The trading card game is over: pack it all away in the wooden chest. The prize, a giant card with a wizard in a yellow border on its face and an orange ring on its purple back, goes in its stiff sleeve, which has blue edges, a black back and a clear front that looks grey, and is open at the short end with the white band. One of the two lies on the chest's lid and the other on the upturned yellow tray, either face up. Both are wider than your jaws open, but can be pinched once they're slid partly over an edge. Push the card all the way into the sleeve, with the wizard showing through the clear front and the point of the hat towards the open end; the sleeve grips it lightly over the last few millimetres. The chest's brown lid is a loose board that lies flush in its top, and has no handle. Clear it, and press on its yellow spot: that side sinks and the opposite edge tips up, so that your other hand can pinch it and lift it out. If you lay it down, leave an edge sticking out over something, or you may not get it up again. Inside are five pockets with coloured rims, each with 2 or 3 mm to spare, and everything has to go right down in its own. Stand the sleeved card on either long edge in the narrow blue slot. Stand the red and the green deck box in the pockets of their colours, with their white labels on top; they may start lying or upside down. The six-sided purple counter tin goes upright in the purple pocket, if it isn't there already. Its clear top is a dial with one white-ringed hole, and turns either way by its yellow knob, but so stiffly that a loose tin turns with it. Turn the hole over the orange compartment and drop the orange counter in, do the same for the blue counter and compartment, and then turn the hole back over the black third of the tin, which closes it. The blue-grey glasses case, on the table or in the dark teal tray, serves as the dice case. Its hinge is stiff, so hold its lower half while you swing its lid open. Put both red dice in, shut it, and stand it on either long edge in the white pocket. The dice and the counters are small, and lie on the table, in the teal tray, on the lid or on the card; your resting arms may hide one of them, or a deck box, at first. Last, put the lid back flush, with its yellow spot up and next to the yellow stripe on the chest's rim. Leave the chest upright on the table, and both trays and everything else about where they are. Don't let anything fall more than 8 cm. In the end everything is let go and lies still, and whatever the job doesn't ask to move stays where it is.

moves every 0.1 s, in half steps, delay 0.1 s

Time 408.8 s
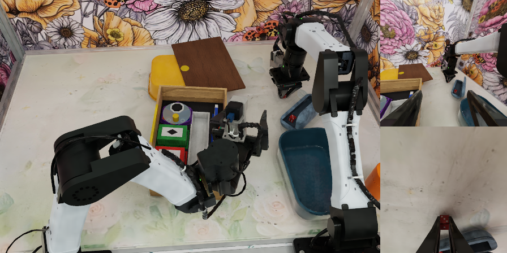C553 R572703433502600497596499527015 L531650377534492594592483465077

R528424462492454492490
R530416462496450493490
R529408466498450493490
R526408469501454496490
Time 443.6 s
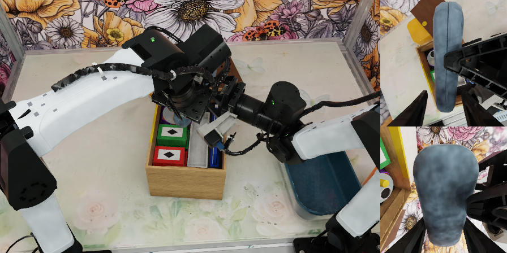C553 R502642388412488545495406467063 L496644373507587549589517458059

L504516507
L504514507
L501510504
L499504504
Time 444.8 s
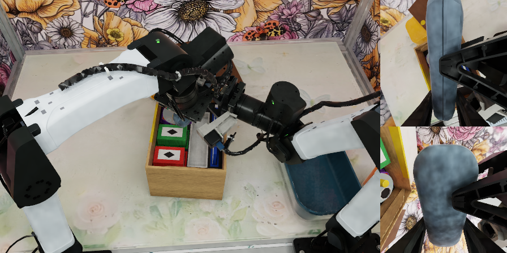C553 R502642388412488546495406467063 L496646374506587548588518457038

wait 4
R500500500500500500518
R500500500500500500518
R500500500500500500516
R500506500 L501490502
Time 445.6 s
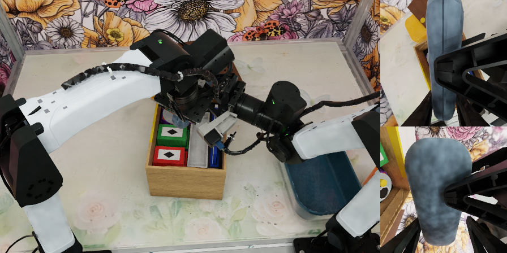C553 R502642388412488546496406466080 L496647374504588547588520457038

R500504500 L502488500
R500504500 L502490500
R500504500 L502490500
R500504500 L502490500
R500504500 L502490500
R500504500 L502490500
R500506500 L502492500
R500506500 L502492500
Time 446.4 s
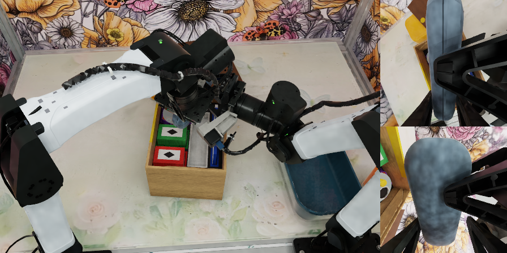C553 R502641388412487546496406466080 L496647374504588547588520457038

R500506500 L502492500
R500506500 L502492500
R500506500 L502492500
R500506500 L502494500
R500508500 L502494500
R500508500 L502496500
R500508500
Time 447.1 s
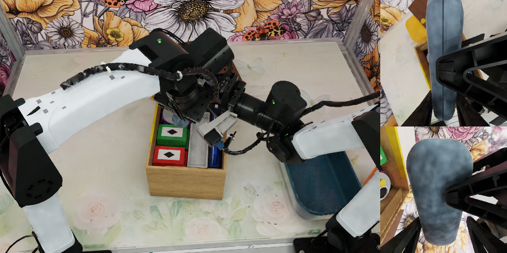C553 R502641388412487545496406466080 L496646374504588548588519457038

R500508500
R500508500
R500508500
R500508500
R500508500
R500506500
R500506500
R500508500
R500508500
R500506500
R500506500
R500504500
R500504500
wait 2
R508504492498498500500
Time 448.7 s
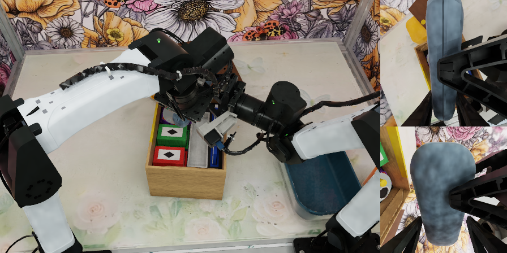C553 R502642388412487546496406466080 L496646374505588548588519457038

R516504483498494500500
R538512470494494499500
R553510462492492500500
R569498472474496504500 L499504496496496499490
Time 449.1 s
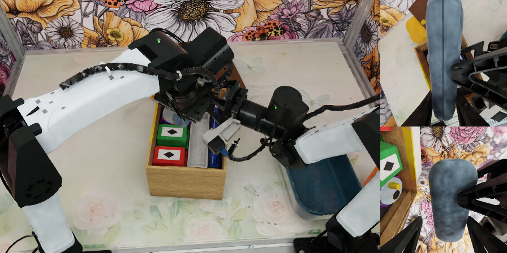C553 R506647384411492544494405470080 L496646374505588548588519457038

R572492485455498507500 L500508492493494496490
R568460507434500519500 L503516486483484494490
R563440522417502527500 L507524479471474491490
R548424539408500537500 L514534477462466488490
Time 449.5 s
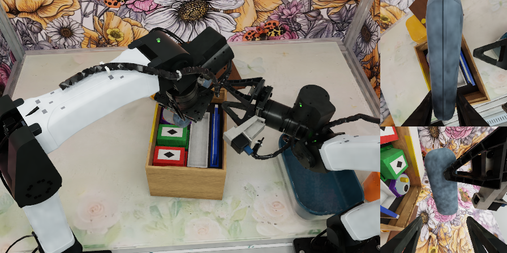C553 R519642384412496548501400493080 L497645374506588546591514461038

R537404548411498544500 L516550475455460491490
R530410553412496548461 L513558474452458494490
R528416554411494550461 L509556471453460497490
R524426562413492553480 L508546475460464496490
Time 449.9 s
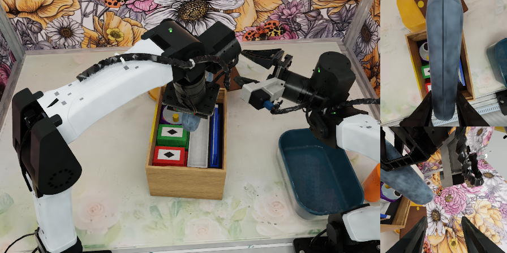C553 R525626394414495551523407530042 L500649373505594533597503477038

R522434567412490554500 L509540480464468497490
R520440575412488554500 L512546486472476497490
R520440577414486555500 L514556493478482499490
R520446583417486553500 L512574493484488500490
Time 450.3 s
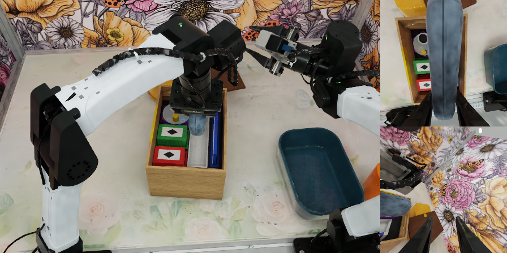C553 R528620406414495551540431560042 L503651373505596526599498488038

R522452586419486554500 L512594495487492503490
R523464590419484554500 L505602489486496505490
R526472593421484553500 L505590487486498505490
R528484594421484551500 L503566486489498503490
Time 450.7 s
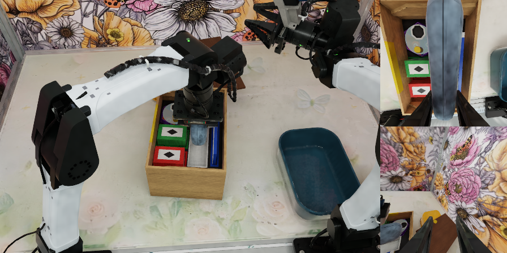C553 R532618424413494549549480585042 L503663373503597523600499492038

R530492594422482549500 L501552486489498503490
R531506590422482549500 L496542483486498505490
R534518589422482547500 L492536482486498505490
R533534582421482544500 L490532481486500507490
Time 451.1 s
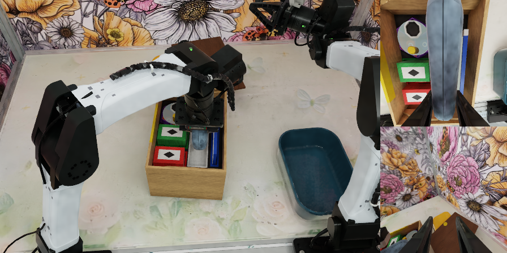C553 R537624441412493546543528586042 L504666374504597523600498492038

R534544579421480542500 L491532479486500507490
R530558571422480538500 L491530479486500507490
R529570567421480536500 L491530479486500507490
R523584555422480532500 L491530479486500507490
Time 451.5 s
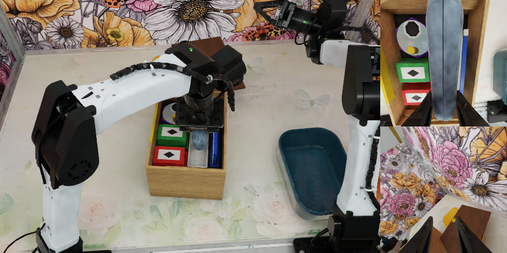C553 R541638454409494542527569567042 L504666373504597523600498492038

R519592550425478529500 L492528482488500507490
R509602537430480526500 L493522486490500506490
R503606530433480520500 L492516490493498504490
R492604515442482517500 L494510492
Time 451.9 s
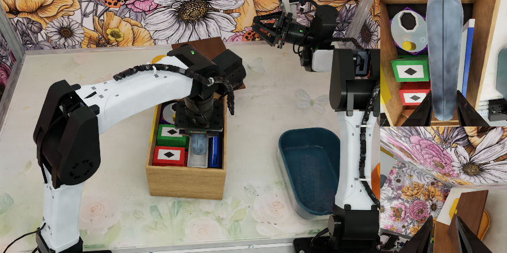C553 R542659461406497535510593535042 L503669372502598518600499492038

R485596509450482512500 L497504497
R478584499461484509500
R472574495469484507500
R467560490476486504500
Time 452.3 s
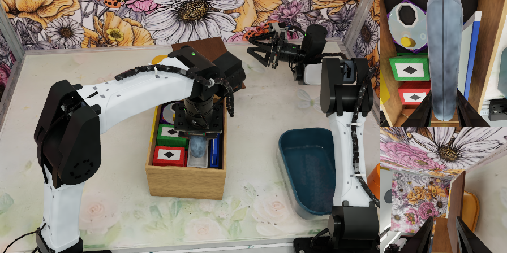C553 R541677462404500529503600508042 L503670371501598517600500493038

R462550488483486504500
R467532490491490502500
R476518496498492501500
R487502501
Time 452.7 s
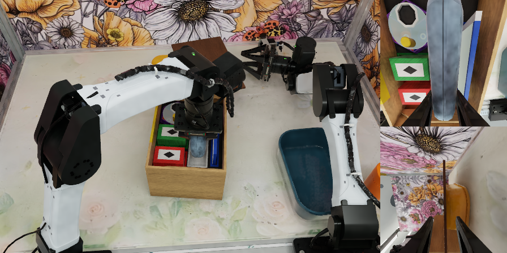C553 R536687459403502524501600497042 L503670371501598517600500493038

R495490505508498500500
R497486505508498500500
R497486505508498500500
R497486505508498500500
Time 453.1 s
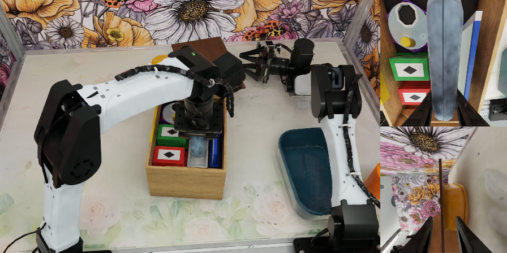C553 R536687459403502524501600496042 L503670371501598517600500493038

R497488503508498500500
R498492501506498500500
R498498500
R498500500
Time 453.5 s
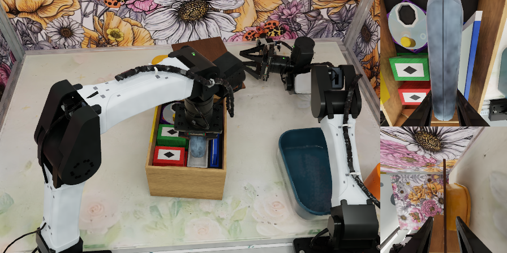C553 R536685460403501523501600499042 L503670371501598517600500493038

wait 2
L503502503
L505504503504500499490
L505508503505498497490
L507512504507498496490
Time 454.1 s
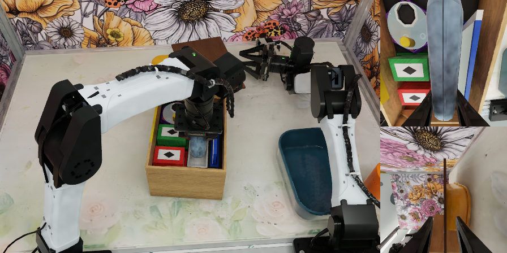C553 R536686460403501522501600500042 L503670371501599517600500493038

L505512503507498496490
L507508504509498496490
L509502504510498494490
L509502504510498494490
